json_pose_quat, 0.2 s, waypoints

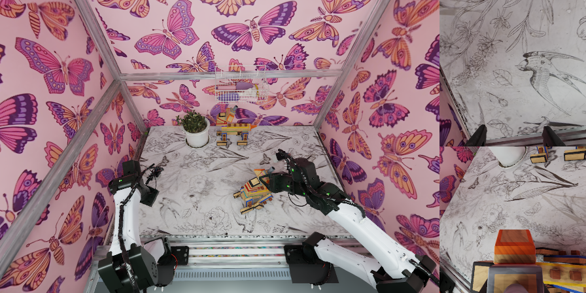R 237 -116 244, 55 58 -60, 36 -81 -46, 31. L 205 377 146, 24 9 -97, -33 -93 -17, 49. Camera -121 59 908, 62 1 -79, -1 -100 -2
{"right": {"position": [0.237, -0.116, 0.244], "rotation": [0.293, -0.889, -0.092, -0.339], "gripper": 0.031}, "left": {"position": [0.205, 0.377, 0.146], "rotation": [0.065, -0.975, 0.178, -0.113], "gripper": 0.049}}

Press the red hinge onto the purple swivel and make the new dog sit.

{"right": {"position": [0.236, -0.115, 0.218], "rotation": [0.286, -0.897, -0.090, -0.323], "gripper": 0.000}, "left": {"rotation": [0.065, -0.976, 0.177, -0.113]}}
